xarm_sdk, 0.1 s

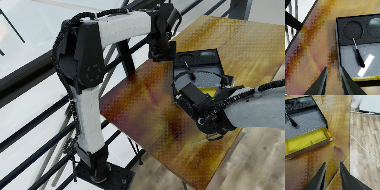R 297 -16 90, 75 -15 -65, -17 -99 3, 31. L 463 224 146, 44 9 -89, 19 -98 -1, 30. Camera -91 -2 572, 58 41 -71, 39 -90 -20
right.set_servo_cartesian([297.1, -16.1, 90.0, 177.3, -49.5, -7.6])
right.set_gripper_position(277)
left.set_servo_cartesian([463.0, 224.1, 146.3, -179.6, -26.8, 10.9])
left.set_gripper_position(273)

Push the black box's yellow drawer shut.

right.set_servo_cartesian([305.7, 7.2, 76.6, 177.9, -55.1, -10.9])
right.set_gripper_position(269)
left.set_servo_cartesian([485.5, 213.6, 133.3, -179.8, -28.8, 13.5])
left.set_gripper_position(272)
